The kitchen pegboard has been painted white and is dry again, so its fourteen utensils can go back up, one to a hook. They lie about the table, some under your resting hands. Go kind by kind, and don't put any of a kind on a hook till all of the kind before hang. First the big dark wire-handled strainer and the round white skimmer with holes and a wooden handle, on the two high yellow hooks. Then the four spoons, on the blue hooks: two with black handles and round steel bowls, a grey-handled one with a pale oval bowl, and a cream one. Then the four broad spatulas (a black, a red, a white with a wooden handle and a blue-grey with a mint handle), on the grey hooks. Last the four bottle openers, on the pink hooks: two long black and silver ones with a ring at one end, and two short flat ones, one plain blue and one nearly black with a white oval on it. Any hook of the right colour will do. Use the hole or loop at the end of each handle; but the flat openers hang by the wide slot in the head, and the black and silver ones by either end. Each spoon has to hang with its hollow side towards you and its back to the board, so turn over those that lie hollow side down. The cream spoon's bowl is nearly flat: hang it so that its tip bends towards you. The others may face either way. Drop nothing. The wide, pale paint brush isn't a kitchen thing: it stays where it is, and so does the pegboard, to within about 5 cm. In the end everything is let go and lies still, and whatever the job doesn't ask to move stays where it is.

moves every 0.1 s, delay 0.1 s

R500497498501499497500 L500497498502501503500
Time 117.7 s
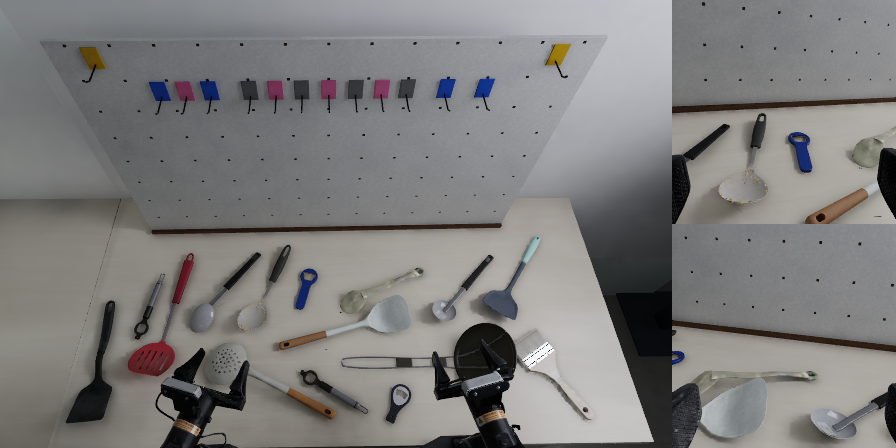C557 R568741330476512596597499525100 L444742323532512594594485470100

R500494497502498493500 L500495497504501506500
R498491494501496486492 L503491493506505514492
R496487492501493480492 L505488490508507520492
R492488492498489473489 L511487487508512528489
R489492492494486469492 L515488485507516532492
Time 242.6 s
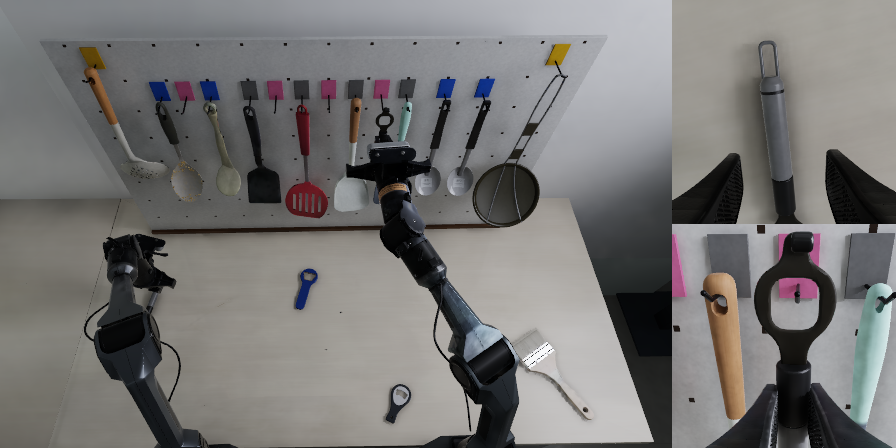C557 R526674416491505599600500509016 L382780381495599509597506478044

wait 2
R500501503 L499505501500498500500
R500502506 L498511502500497500500
R501504510 L497522504500495500500
R501505512 L495532506500493500500
R501504512 L495533506501494501494
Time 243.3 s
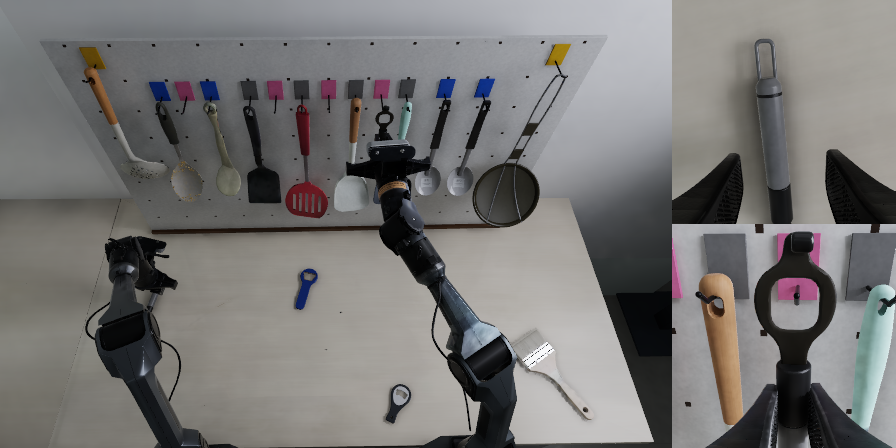C557 R526674418491504600600500509016 L382786381496600507598505481044

R500503511 L496530505501496501494
R499501510 L496520503501498501494
R499501510 L497513502
R499502510 L497507501
R500503510 L497504500
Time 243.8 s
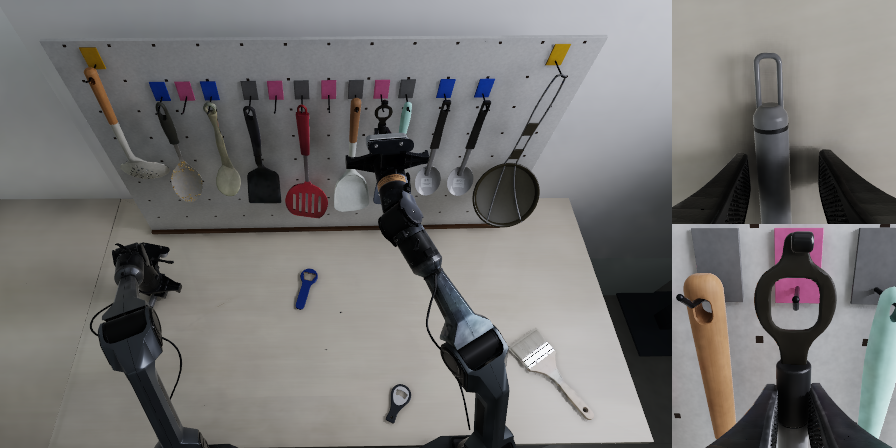C557 R525675423491504600600500509016 L382794383496600508599505484037

R500504512 L497502500501499501464
R501504513 L498502500501499501464
R501505512 L498502499501499501479
R502508510 L498502499500499501485
R502509506 L498499499500499501485
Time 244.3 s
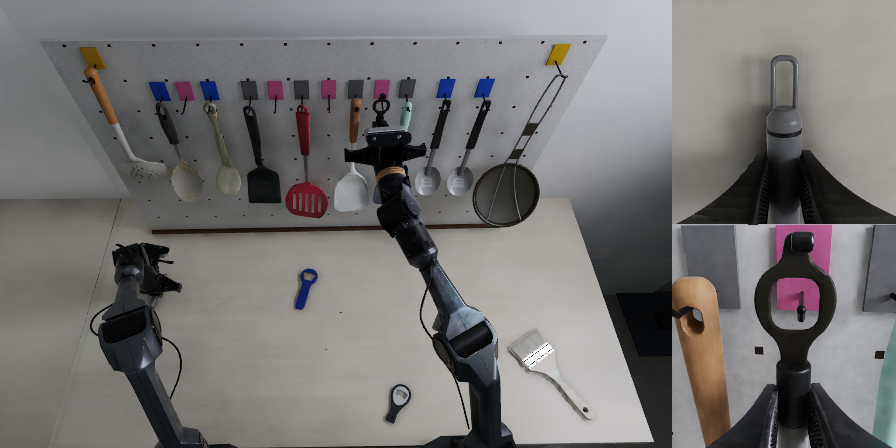C557 R525675428490503599599500510016 L381794383496600508599505484016

R502510503 L499495499500499501485
R502507501 L499496499
R501505500 L500496499
R501502500 L500496499
L500496499
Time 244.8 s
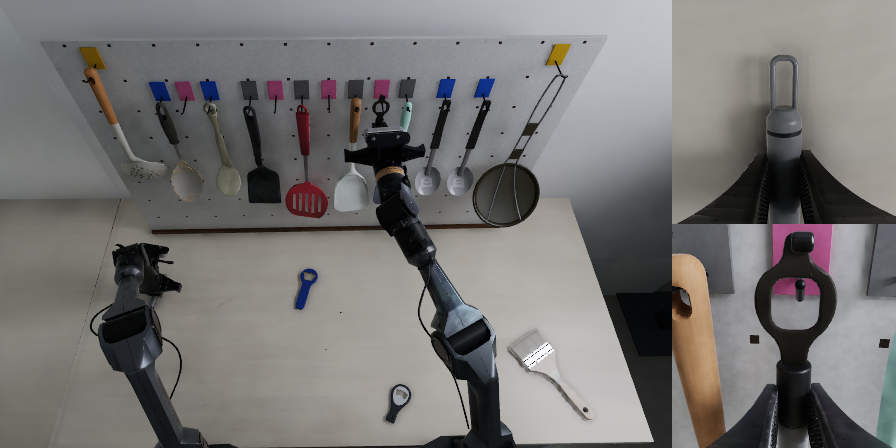C557 R525678429490504599600500510016 L381794383496600508599506485016

L500496499
L500496500
L499496500
L499496500
L499497500
L500497500
L500498501
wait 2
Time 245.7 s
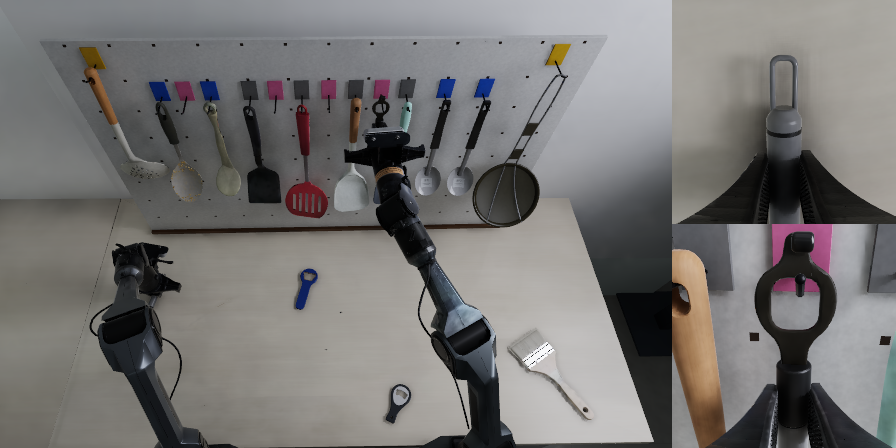C557 R525678429491505599600500509016 L381793383495600508599506485016

hold
R501500499500500500520 L500496500
R501500499500500500520 L500492500
R500500499500500500515 L502479499503500501490
L503468499506499502490
R500499496 L508451497511497504490
R500499492 L511440496515496505490
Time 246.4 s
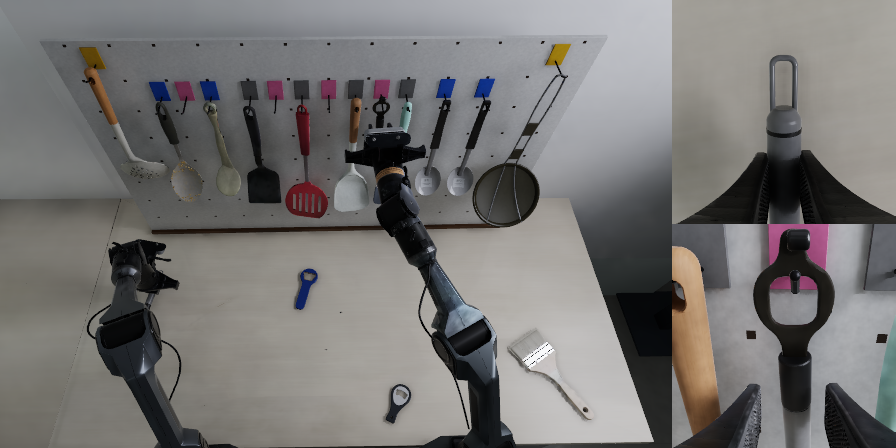C557 R525678429491505599600500509034 L381785382494599512599508487016

R500499482 L518430498520495507490
R500499474500499502500 L523424502525496508490
R499503460497499506500 L528422505528497507490
R497506450494498510500 L530422507530498506490
R497517440489498516500 L532422509531499504490
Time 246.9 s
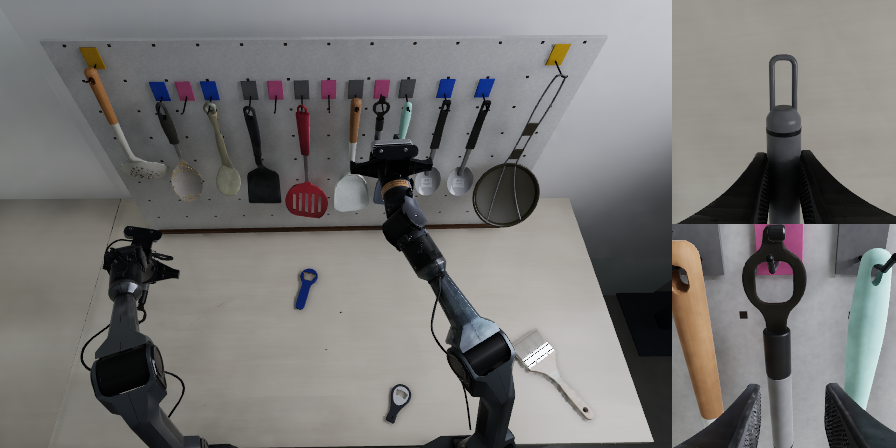C557 R528679419492507599600503508034 L389754380482590539598521497016

R499527434484498520500 L533422510532500503490
R501541430479499522500 L534422512532502501490
R502550429476499522500 L535421514532503500490
R501557428475499520500 L537421516532504498490
R501560429475499518500 L538421518532504497490
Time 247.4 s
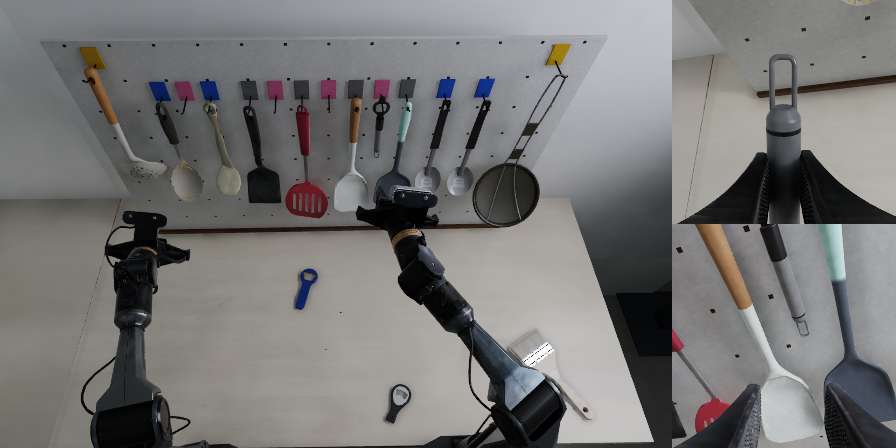C557 R530693388483529594594534506034 L403719384479562575597524507016

R501562429476499515500 L539420521533505495490
R501562430477498513500 L539418524534506493490
R501563430477498510505 L538419529533507491490
R501564431476497509505 L538422533532507490490
R501565432476497507500 L533434539528507490490
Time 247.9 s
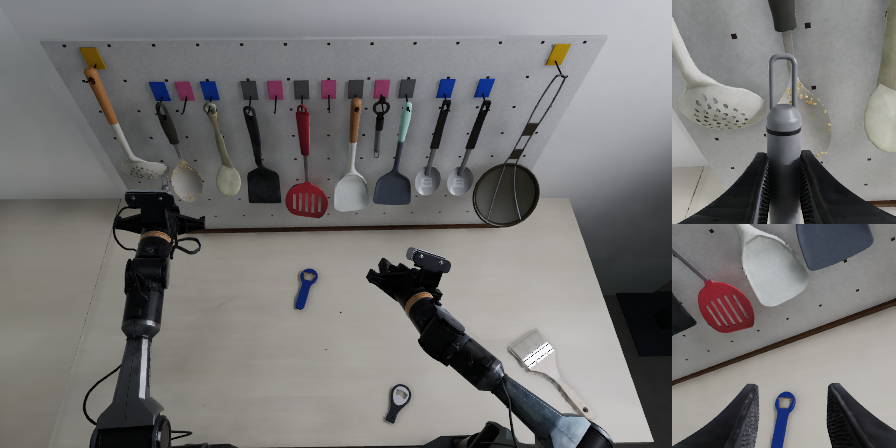C557 R532717359474553581586550495039 L417687392488526596599512509016

R501566432476497505500 L529449543523507491490
R502567432475498503500 L521467543516506493490
R503567433474498501500 L516478541512504495490
R504568434473499497500 L512487533508503496490
R504568435472499494500 L509493526505502497490
